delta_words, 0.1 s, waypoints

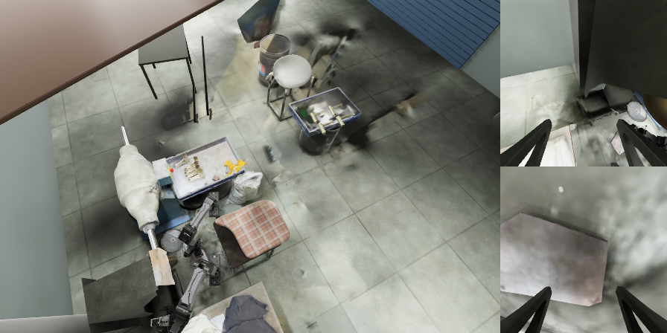R -463 2341 397, 1 98 -19, -50 17 85, 92. L -499 1656 -86, -83 56 -7, -11 -3 99, 92. Camera 1960, 0 88 48, 100 0 0

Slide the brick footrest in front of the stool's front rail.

R right 12 down 14 away 6 ccw 1 tipright 2 L right 0
